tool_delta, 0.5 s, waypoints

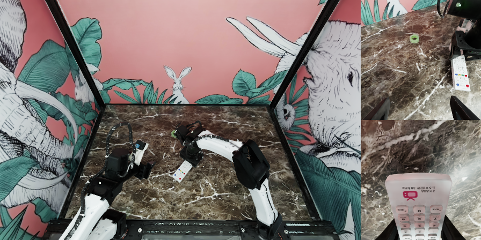R 48 855 423, -6 100 2, 79 6 -62, 48. L -151 721 367, 41 59 70, 87 -2 -50, 76. Camera 903, 0 77 63, 100 0 0

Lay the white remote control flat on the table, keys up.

R499517533490501501458 L499500501501500503501
